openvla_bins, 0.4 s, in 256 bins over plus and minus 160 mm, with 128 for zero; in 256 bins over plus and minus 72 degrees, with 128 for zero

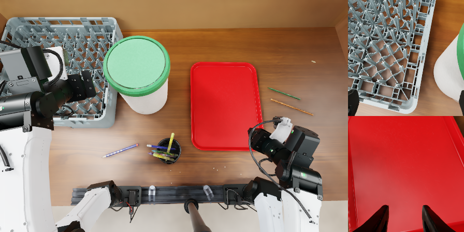R 285 59 672, -17 -39 90, 86 39 33, 33. L -288 -94 543, -14 -36 92, 98 -20 7, 93. Camera 785, 0 -31 -95

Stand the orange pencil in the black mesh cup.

215 108 158 97 129 183 92 128 128 128 128 128 128 255
